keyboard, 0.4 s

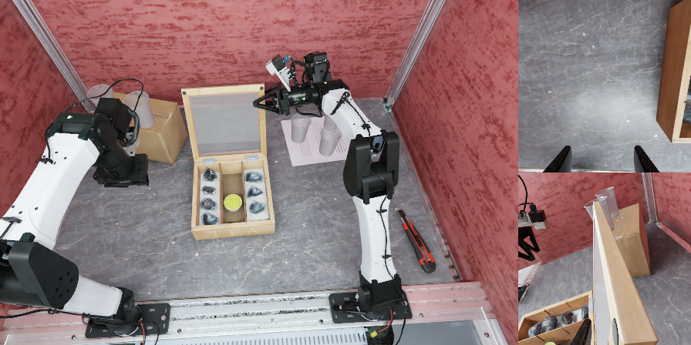R -7 586 630, -98 18 -1, 5 34 94, 25. L -311 624 384, -2 99 15, 100 1 8, 47. Camera 821, -1 83 55, 100 1 0

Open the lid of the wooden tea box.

R> r1 L> s1
